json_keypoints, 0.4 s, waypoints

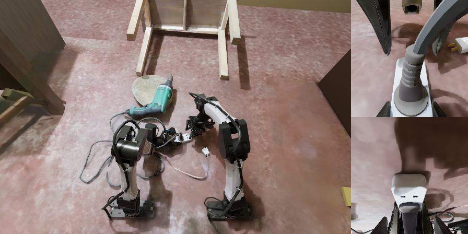R 370 -46 62, -16 42 -89, -95 -32 2, 49. L 350 14 19, 29 -89 -36, -95 -32 1, 44. Camera -103 28 943, 55 0 -84, 1 -100 1
{"right": {"points": [389.6, -96.7, 168.4, 402.7, -34.7, 60.7, 336.9, -56.9, 62.4]}, "left": {"points": [314.9, 120.1, 62.6, 320.1, 3.7, 19.6, 380.3, 23.9, 19.1]}}

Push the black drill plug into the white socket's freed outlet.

{"right": {"points": [390.6, -93.4, 171.6, 403.6, -29.3, 65.1, 337.0, -52.3, 66.4]}, "left": {"points": [315.0, 120.1, 62.4, 340.8, 10.7, 19.4, 359.7, 17.0, 19.3]}}
